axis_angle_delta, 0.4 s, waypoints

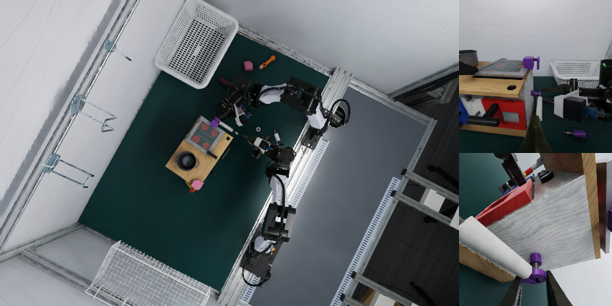R 423 -117 111, 31 94 -13, 50 -5 87, 27. L 279 -93 179, 100 -1 0, -1 -100 -2, 0. Camera 286 43 1378, 2 -4 -100, -89 -46 0

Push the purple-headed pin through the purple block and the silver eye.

right position: 0.5 1.1 0.1; rotation: -0.03 -0.07 -1.00 1.5; gripper: 0.0
left position: 0.0 0.0 0.0
